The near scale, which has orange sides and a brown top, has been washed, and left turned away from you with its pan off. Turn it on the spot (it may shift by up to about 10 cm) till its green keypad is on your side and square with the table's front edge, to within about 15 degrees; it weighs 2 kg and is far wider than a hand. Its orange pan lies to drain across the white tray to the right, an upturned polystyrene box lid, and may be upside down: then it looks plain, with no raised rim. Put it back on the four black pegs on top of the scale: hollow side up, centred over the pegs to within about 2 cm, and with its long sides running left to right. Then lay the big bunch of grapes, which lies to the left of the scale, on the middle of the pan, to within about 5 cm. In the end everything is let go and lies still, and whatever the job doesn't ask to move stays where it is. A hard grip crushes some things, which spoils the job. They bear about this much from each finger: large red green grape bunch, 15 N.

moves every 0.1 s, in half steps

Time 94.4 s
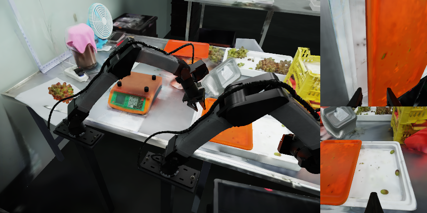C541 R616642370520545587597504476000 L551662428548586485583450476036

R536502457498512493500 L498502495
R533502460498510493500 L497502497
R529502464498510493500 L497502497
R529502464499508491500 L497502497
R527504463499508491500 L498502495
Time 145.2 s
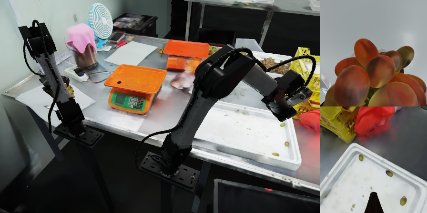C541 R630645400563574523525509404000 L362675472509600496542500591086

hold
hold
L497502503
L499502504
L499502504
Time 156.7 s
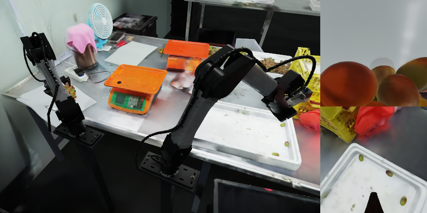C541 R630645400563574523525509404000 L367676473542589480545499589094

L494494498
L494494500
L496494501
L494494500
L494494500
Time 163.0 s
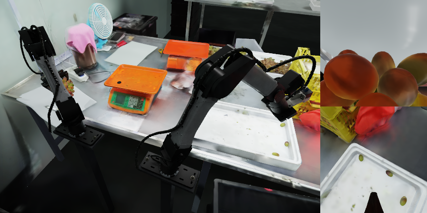C541 R630645400563574523525509404000 L367665472535592482544501590089

L552424503506486513500
L556430509507484511500
L557442511506482508500
L566458510501482504500
L575464511499484504500
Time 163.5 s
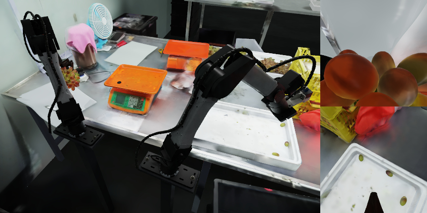C541 R630645400563574523525509404000 L380648473529595488537500593089

L562474511499486502500
L564476516500488500500
L568476517500486500500
L560484516500488500500
L568482517500488500500
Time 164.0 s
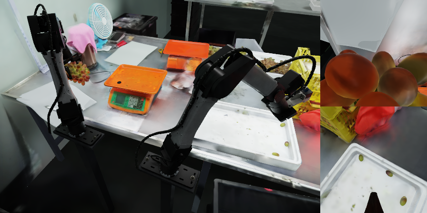C541 R630645400563574523525509404000 L392643474529595489533501594089

L573478521503488499500
L563482519502490501500
L569484520503490499500
L573486521503490499500
L564490522503490499500
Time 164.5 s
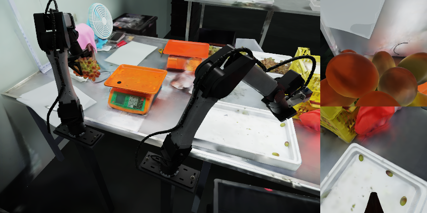C541 R630645400563574523525509404000 L407637476529595489530502595089

L572490525503492497500
L575490528503492497500
L566492529505492498500
L573492533508494496500
L578492537508494494500
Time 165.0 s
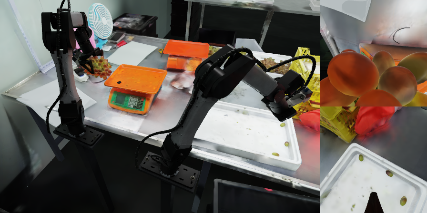C541 R630645400563574523525509404000 L421636477529594486529506596089

L569494539510494495500
L578496544511496493500
L582502545509496492500
L573506546511496493500
L581512549509496492500
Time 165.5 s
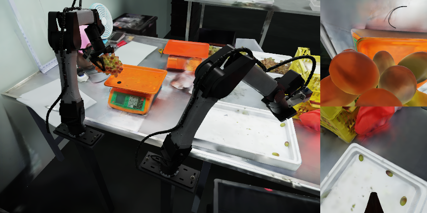C541 R630645400563574523525509404000 L436633478530594486529504595089

L587520549507496492500
L577524552507496492500
L586524553506498489500
L590524552506498489500
L579522552507496492500
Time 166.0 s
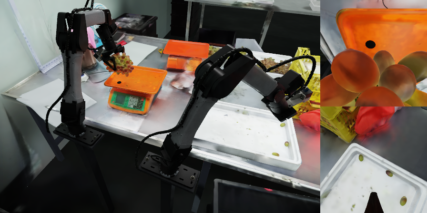C541 R630645400563574523525509404000 L449633481531594485530505595089

L589524548506498489500
L596524548506498489500
L585524548506498487500
L576540545505498487500
L564554541503496484500
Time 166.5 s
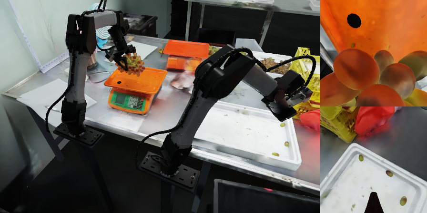C541 R630645400563574523525509404000 L463635482533593483532506595089

L555568542506496483500
L548580544506496481500
L540576539506498483500
L536568536505500485500
L532558536509500486500
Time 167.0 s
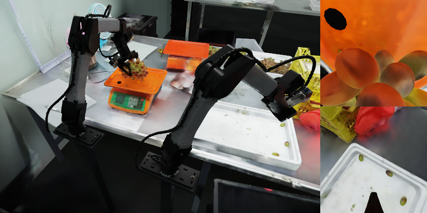C541 R630645400563574523525509404000 L466643483536592483530506595089

L531552534509500486500
L528544531508500488500
L528534531508500488500
L528530531508500488514
L526530528506500489505
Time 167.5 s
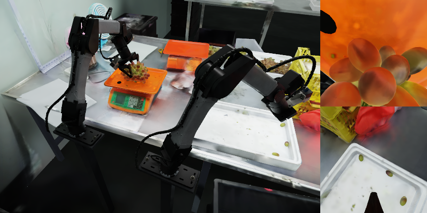C541 R630645400563574523525509404000 L467646484539591484529504595091

L525530525506500489500
L517532525506500494500
L514534522505502498500
L509534516
L500520517
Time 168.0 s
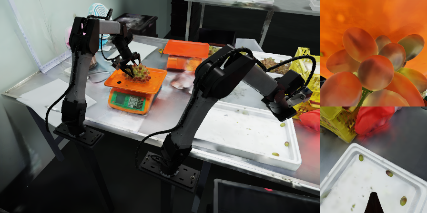C541 R630645400563574523525509404000 L469647486543589485529502596093

L492504516
L484490516504502506500
L478478516504502506500
L471468516508502507500
L468460514511502506500
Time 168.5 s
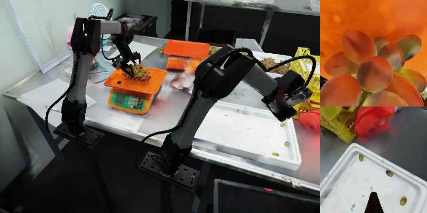C541 R630645400563574523525509404000 L469647487542589484530503595093

L451440515518500504500
L434422513525500502500
L416400511534498499500
L406388504539500498500
L408394502539500498500
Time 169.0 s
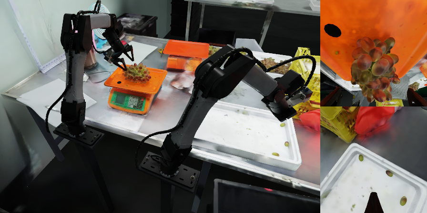C541 R630645400563574523525509404000 L458634489545589496528490595093

L414406504538502500500
L440440503527504503500
L464464500518504504500
L482478498511504504500
L484482497509502505500
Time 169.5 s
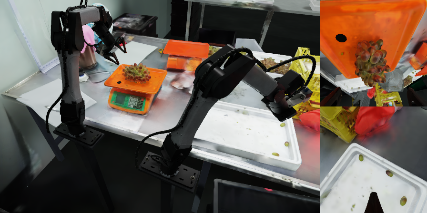C541 R630645400563574523525509404000 L451627490546589506528480594093

L486482497507502504500
L486482497507500504500
L488482498507500504500
L488484498507500504500
L490492499
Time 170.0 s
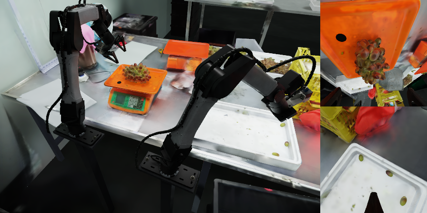C541 R630645400563574523525509404000 L450624490546589508529476593093

L492500499
L494506500
L496506499
L498506499
L501506498
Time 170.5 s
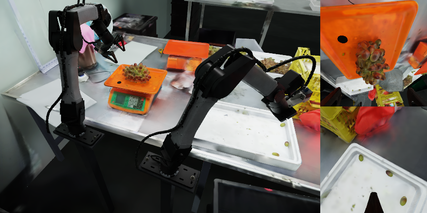C541 R630645400563574523525509404000 L449624489544589509529476593093

hold
hold
hold
hold
R500502500499500502540
R500500500500500500540
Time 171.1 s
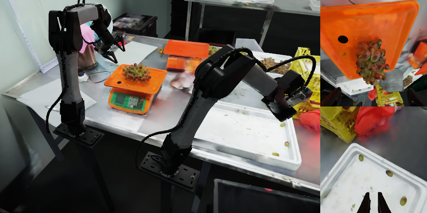C541 R630645400563574523525509404026 L449624489544589509529476593093

R500500500500500500540
R500500500500500500540
R500500500500500500540
R500500500500500500529
R500500500500500500512
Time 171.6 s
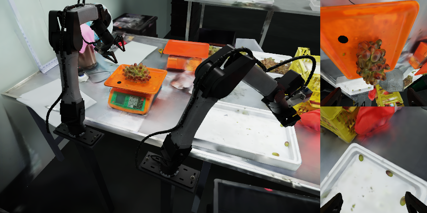C541 R630645400563574523525509404089 L449624489544589509529476593093

R500502500500500500505
hold
hold
hold
hold
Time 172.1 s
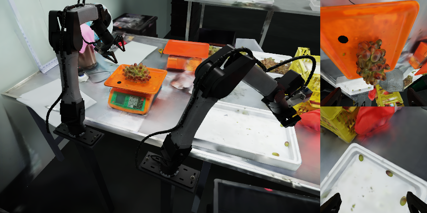C541 R630645400563574523525509404093 L449624489544589509529476593093

hold
hold
hold
hold
hold
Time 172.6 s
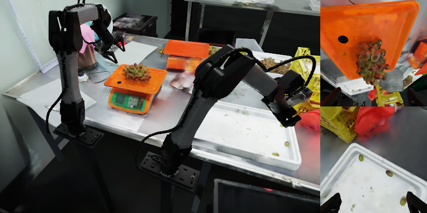C541 R630645400563574523525509404093 L449624489544589509529476593093

hold
hold
hold
hold
hold
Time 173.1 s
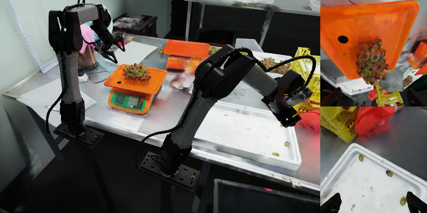C541 R630645400563574523525509404093 L449624489544589509529476593093

done
